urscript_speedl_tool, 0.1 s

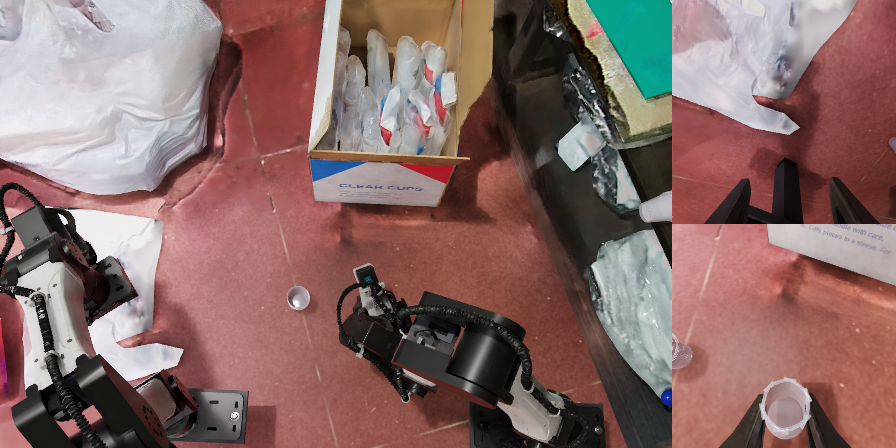R 59 1145 212, -22 70 68, 94 -4 34, 28. L -354 995 180, 0 100 1, 84 0 54, 55. Camera 1211, 0 96 30, 100 0 0

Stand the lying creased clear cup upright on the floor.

speedl(in_tool([-0.135, -0.043, 0.038, -0.04, 0.20, -0.15]), a=5) # right
rq_move(195) # right
speedl(in_tool([0.000, 0.000, 0.000, 0.00, 0.00, 0.00]), a=5) # left
rq_move(108) # left
